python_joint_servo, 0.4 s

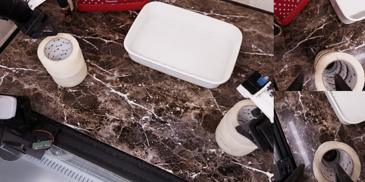R joints -4 61 61 -81 -30 -72, 185 -249 194, 21 47 -86, 91 -42 -1, 50. L joints 15 63 61 -66 19 38, 243 316 190, 43 -22 -88, -43 -90 1, 50. Camera -86 -96 717, 41 18 -89, 40 -92 0
right.servo_j([-0.064, 1.072, 1.073, -1.416, -0.520, -1.251])
right.gripper.move(0.050)
left.servo_j([0.270, 1.107, 1.071, -1.150, 0.340, 0.665])
left.gripper.move(0.050)

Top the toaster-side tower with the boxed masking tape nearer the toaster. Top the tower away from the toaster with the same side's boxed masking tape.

right.servo_j([-0.058, 1.079, 1.088, -1.425, -0.511, -1.234])
right.gripper.move(0.051)
left.servo_j([0.264, 1.111, 1.089, -1.159, 0.311, 0.661])
left.gripper.move(0.051)
